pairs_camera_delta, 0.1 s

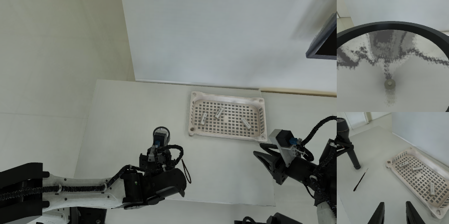R 260 108 714, -64 -33 69, 70 -62 35, 28. L -19 104 792, 17 -60 78, 98 16 -9, 21. Camera 874, 2 -46 -89

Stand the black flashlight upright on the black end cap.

R: position x=+0 y=+0 z=+0 rotation rx=-0.1 ry=-0.1 rz=+0.0 grip=-1 | L: position x=+1 y=+12 z=-6 rotation rx=+3.1 ry=+0.5 rz=+4.9 grip=-21
